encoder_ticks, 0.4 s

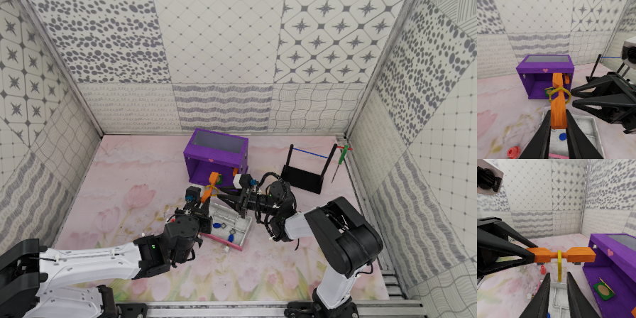R joints 27 99 33 67 -47 0, 307 -14 192, 28 96 0, 96 -28 -1, 24. L joints -64 76 35 21 -46 -13, 270 40 210, 93 -26 -24, -27 -96 0, 21. Camera -117 -56 884, 63 -1 -78, -1 -100 1
2359,3176,2422,2807,1514,2044,24,1324,2912,2450,2292,1519,1896,21

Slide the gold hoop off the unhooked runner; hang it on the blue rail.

2374,3190,2438,2791,1534,2037,24,1324,2912,2450,2292,1519,1896,0
